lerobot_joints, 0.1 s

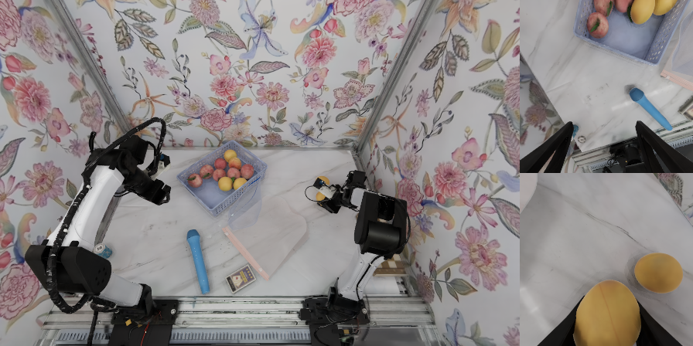R joints -16 108 60 -16 -30 -68, 416 -332 35, 51 38 -77, 79 -56 24, 55. L joints -3 87 92 -80 2 22, 306 284 229, 25 -4 -97, -41 -91 -6, 84. Camera -139 -56 880, 64 -1 -77, 0 -100 0
{"right_j1.pos": -15.7, "right_j2.pos": 107.7, "right_j3.pos": 60.0, "right_j4.pos": -15.6, "right_j5.pos": -30.0, "right_j6.pos": -67.9, "right_grip.pos": 58, "left_j1.pos": -2.9, "left_j2.pos": 87.3, "left_j3.pos": 91.7, "left_j4.pos": -80.1, "left_j5.pos": 2.1, "left_j6.pos": 21.5, "left_grip.pos": 89}

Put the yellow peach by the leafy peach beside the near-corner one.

{"right_j1.pos": -15.7, "right_j2.pos": 107.9, "right_j3.pos": 60.0, "right_j4.pos": -16.1, "right_j5.pos": -30.1, "right_j6.pos": -68.2, "right_grip.pos": 46, "left_j1.pos": -2.9, "left_j2.pos": 87.3, "left_j3.pos": 91.7, "left_j4.pos": -80.1, "left_j5.pos": 2.1, "left_j6.pos": 21.5, "left_grip.pos": 90}
